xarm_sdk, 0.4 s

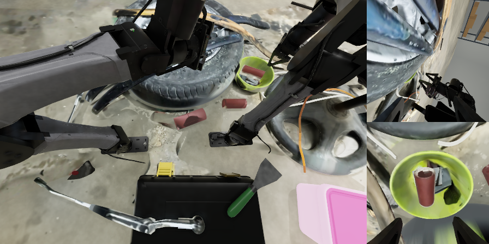R 316 -433 173, 8 4 -100, -77 64 -4, 70. L 258 -96 293, 63 -64 -44, 44 -16 88, 69. Camera -77 6 568, 30 -6 -95, -7 -100 4
right.set_servo_cartesian([315.8, -432.6, 173.4, -177.8, 4.7, -129.4])
right.set_gripper_position(642)
left.set_servo_cartesian([257.8, -96.3, 293.2, 116.4, 10.4, 49.7])
left.set_gripper_position(637)

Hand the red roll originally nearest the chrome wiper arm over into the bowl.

finish()
